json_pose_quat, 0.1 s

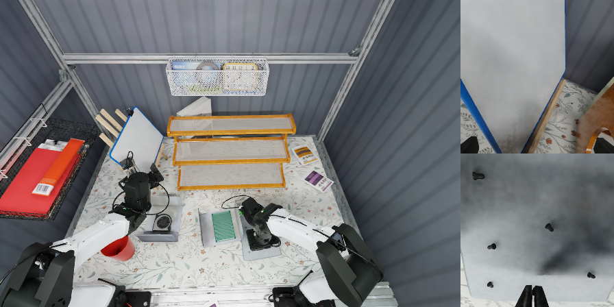R 173 -176 30, -2 -1 -100, 16 -99 1, 4. L 407 269 191, 92 29 -28, 35 -91 21, 92. Camera -79 -46 880, 63 -3 -77, -3 -100 1
{"right": {"position": [0.173, -0.176, 0.030], "rotation": [0.005, 0.997, 0.081, -0.011], "gripper": 0.004}, "left": {"position": [0.407, 0.269, 0.191], "rotation": [0.026, -0.772, -0.208, -0.600], "gripper": 0.092}}

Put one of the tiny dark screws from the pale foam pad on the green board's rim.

{"right": {"position": [0.176, -0.151, 0.101], "rotation": [0.007, 0.997, 0.078, 0.015], "gripper": 0.000}}
